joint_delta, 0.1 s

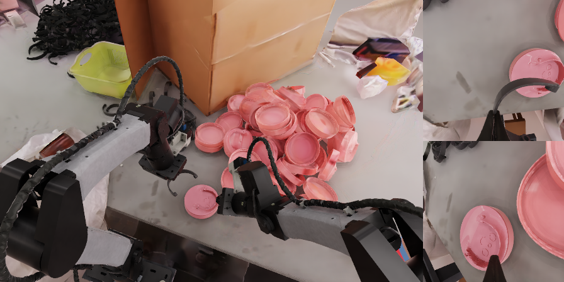R joints 45 91 36 9 -16 34, 232 70 48, 28 66 -70, 40 -74 -54, 0. L joints -4 74 54 -62 2 7, 231 208 105, 14 -5 -99, -19 -98 3, 3. Camera -109 -8 717, 61 18 -77, 29 -96 0

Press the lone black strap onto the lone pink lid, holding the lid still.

R496493495567439450500 L491500498515481442497
